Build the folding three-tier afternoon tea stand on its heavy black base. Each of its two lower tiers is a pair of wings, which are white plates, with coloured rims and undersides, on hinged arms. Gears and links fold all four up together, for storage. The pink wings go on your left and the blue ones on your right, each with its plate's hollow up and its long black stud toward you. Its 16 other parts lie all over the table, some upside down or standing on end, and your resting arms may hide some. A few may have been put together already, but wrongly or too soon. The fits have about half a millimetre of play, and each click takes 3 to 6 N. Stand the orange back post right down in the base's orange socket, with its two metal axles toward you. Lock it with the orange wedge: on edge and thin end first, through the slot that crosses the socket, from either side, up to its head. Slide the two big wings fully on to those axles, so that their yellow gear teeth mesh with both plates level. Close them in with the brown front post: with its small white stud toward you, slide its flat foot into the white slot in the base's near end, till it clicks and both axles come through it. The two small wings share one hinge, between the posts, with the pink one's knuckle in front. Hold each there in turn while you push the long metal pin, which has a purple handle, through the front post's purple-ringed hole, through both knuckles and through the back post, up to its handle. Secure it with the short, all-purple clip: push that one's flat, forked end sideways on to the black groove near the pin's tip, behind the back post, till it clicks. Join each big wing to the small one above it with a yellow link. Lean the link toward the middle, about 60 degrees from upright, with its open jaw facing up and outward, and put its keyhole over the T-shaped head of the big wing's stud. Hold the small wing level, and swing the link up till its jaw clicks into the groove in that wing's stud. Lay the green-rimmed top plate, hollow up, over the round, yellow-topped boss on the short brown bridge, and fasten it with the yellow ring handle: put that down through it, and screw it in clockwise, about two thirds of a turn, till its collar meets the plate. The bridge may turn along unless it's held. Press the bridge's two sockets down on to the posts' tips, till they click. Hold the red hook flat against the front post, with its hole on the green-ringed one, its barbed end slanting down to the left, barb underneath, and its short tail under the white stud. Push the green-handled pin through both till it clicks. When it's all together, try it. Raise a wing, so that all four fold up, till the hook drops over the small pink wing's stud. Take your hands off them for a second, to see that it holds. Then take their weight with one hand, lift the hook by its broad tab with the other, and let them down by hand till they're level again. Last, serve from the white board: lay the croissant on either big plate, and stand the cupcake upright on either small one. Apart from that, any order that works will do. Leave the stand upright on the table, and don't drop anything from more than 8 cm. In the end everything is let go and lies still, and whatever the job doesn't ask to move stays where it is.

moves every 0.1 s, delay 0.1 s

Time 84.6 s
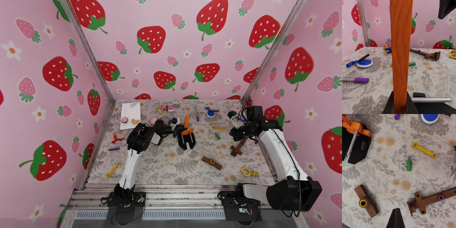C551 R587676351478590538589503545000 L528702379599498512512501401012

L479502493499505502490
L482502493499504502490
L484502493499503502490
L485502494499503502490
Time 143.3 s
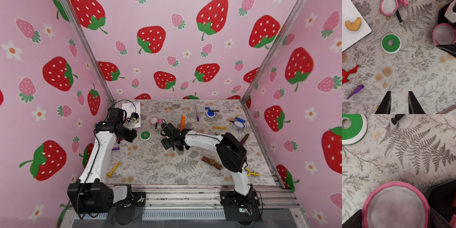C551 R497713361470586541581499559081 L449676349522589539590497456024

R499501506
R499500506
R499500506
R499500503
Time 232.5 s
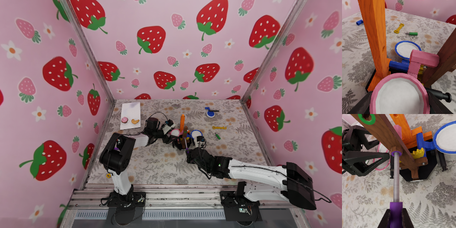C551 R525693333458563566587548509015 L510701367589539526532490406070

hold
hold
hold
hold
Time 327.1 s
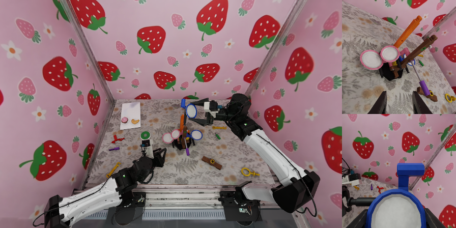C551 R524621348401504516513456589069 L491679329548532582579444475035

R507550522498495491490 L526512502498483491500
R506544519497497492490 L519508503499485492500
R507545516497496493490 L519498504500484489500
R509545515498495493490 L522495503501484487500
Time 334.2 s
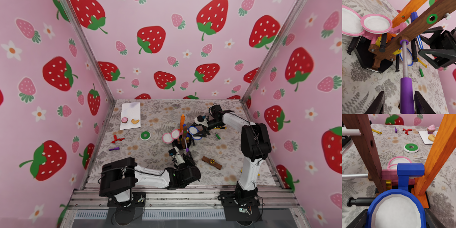C551 R536693367411545490490501599069 L525695330525537590572431508041

L506495513
L505494510
L505492507
L504492505
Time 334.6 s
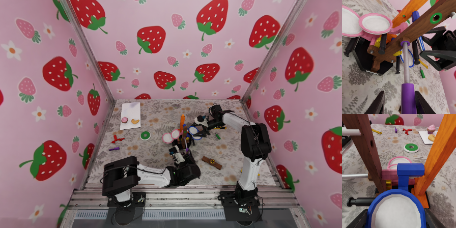C551 R536693367411545490490501599069 L526696333525537590572431508041

L504492505
L504492505
L503492505
L503493505
L502495503
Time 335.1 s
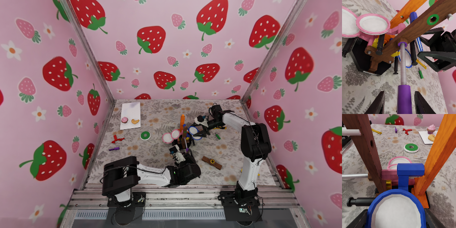C551 R536693367411545490490501599069 L526695333525536590571430508041

L501498502
hold
hold
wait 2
L500500500501500500460
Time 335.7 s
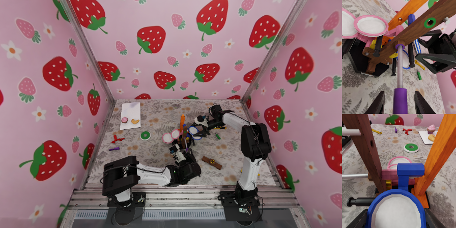C551 R536693367411545490490501599069 L527694334525536590570429508041

L500500500501500501460
L500500499500500501482
L499500499500499501485
L499500500500499500485
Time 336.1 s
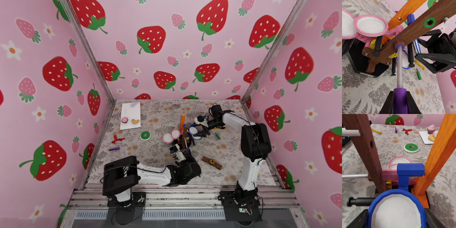C551 R536693367411545490490501599069 L527694334525535590570430508017

L499500500500499500485
hold
hold
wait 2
R500501502
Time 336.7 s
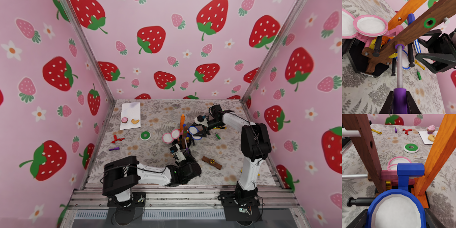C551 R536693367411545490490500599069 L527694334525535590570430508017

R499502504
R499503506
R498506507
R498510506
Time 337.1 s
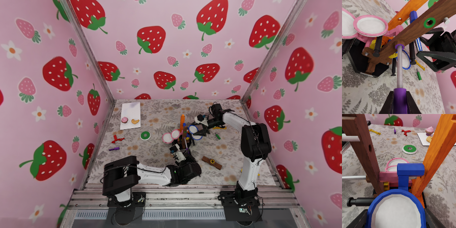C551 R536691368411544492490498599069 L527694334525535590570429509017

R498514505497499498490
R498519502495499498490
R498521501495500498490
R499522499496500498490
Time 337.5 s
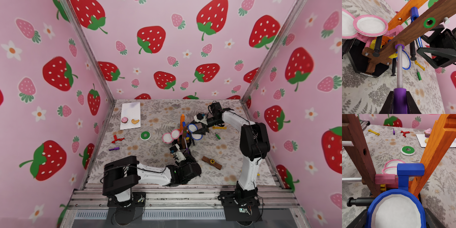C551 R535691370411544491489497599069 L527694334524535590570429509017

R499523500496500498490
R499526499496501498490
R498528499496501498490
R499528499496501498490
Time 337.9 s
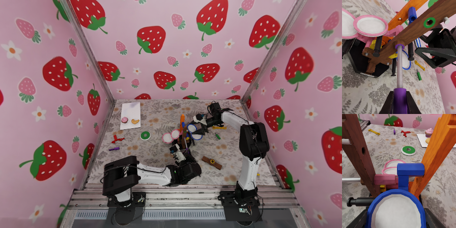C551 R534692370411544491488497599069 L527694334524535590570429509017

R499526499496501498490
R499526499495501498490
R500525499495501498490
R501524499495501498490
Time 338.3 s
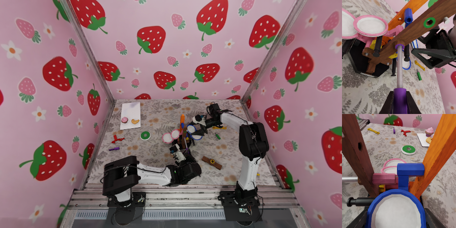C551 R533693369411544491488496599069 L527694334524535590570429509017

R502522499495501498490
R502522499495501498490
R502522499495501498490
R502522499495501498490
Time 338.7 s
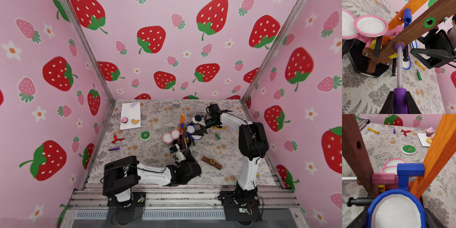C551 R533694369411544491488496599069 L527694334524535590570429509017

R502519499496501498490
R502511499497501499490
R502503500
R501498500
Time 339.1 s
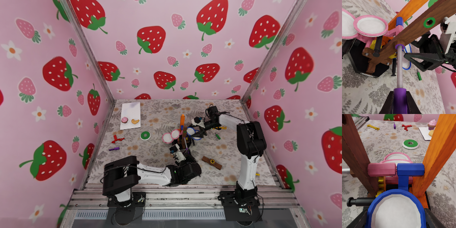C551 R533700369411545490489501599069 L527694334524535590570429509017

hold
R500498499
hold
hold
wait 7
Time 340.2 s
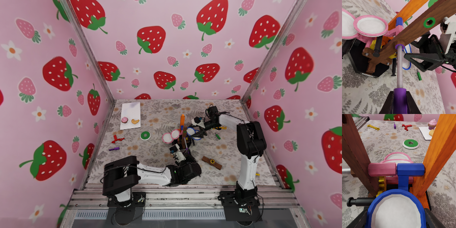C551 R533700369412545490489501599069 L527694334524535590570429509017

R499498500501499500490
R498498500
R498498501501499499490
R499498502
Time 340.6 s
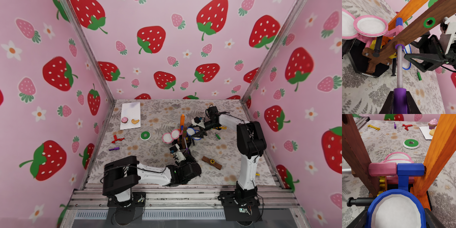C551 R533700369412545489489502599069 L527694334524535590570429509017

R499498503
R499499502
R499500502
R500500502
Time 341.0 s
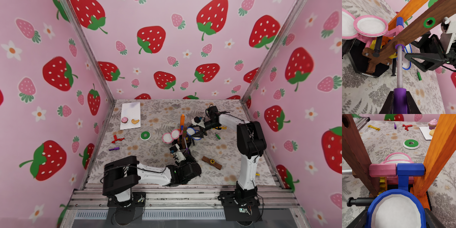C551 R533699369412546489489502599069 L527694334524535590570429509017

R500500502
hold
R500502501
R500503500
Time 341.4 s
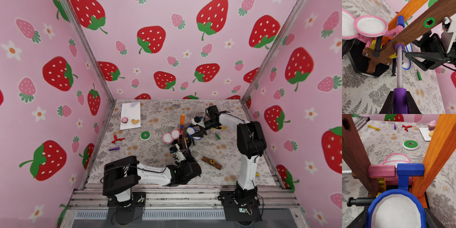C551 R533698369412546489488501599069 L527694334524535590570429509017

R500502500
R500502500
R500502500
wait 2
L499500502
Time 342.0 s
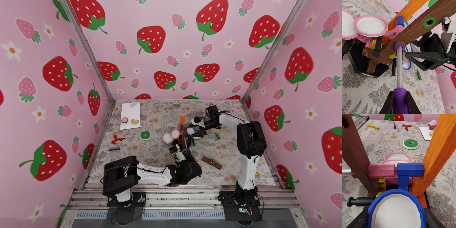C551 R533699369412546489488501599069 L527694334524535590570429509017

L499500504
L499499505499501500490
L499499507
L498499508
L498498509498501498490
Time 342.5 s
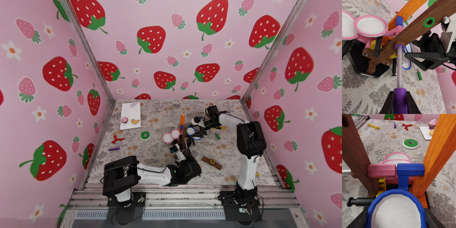C551 R533699369412546489488501599069 L527694334524535590571430508017

L498498511497501498490
L497497512497502498490
L497498511497501498490
L498498508498501498490
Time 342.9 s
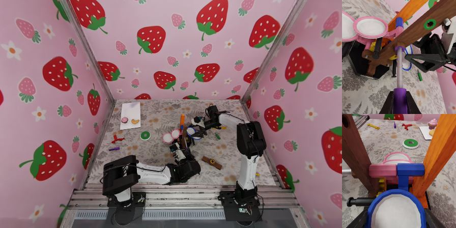C551 R533699369412546489488501599069 L526694336525536590571430509017

L499499503
L500499502
L500499502498501498490
L500498502498501498490
hold
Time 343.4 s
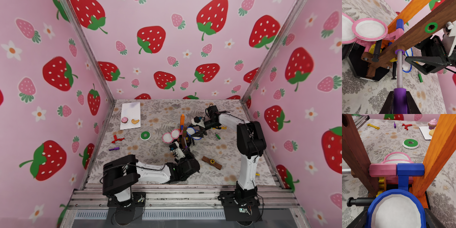C551 R533699369412546489488501599069 L526694337525537590571430509017

hold
hold
hold
hold
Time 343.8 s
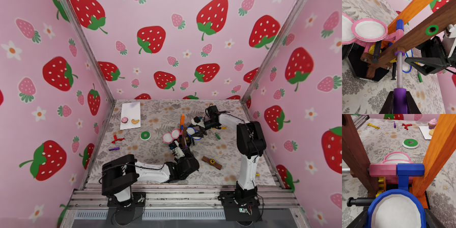C551 R533699369412547490488500599069 L526693338525537589571430509017

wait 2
L500500502
L500500504
L499500509
L499500513501501500490
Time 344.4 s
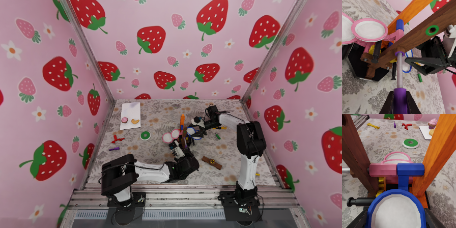C551 R533699369412547490488500599069 L526693338526538589570430510017

L498501516
L498501515
L499501512
L500501511
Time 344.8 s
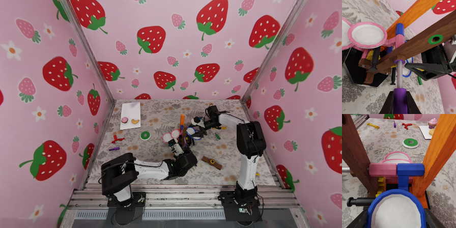C551 R533699369412547490488500599069 L525693342527538588570429509017

L500501511
L500501512
L500501513
L500501513
